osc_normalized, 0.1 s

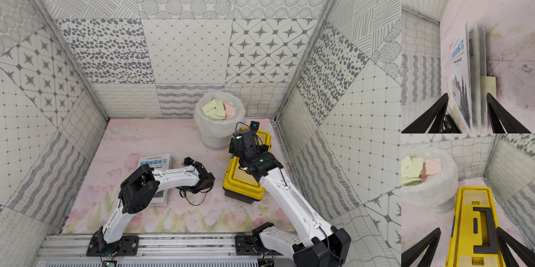R 327 -263 273, 77 -27 -58, -32 -95 2, 93. L 269 84 84, 48 66 -58, -5 -64 -76, 66. Camera -113 -58 887, 63 0 -77, -1 -100 0

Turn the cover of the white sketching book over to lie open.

[0.000, 0.000, 0.000, 0.000, 0.000, 0.000, -1.00, 0.014, 0.045, -0.002, 0.005, -0.007, 0.008, -0.38]
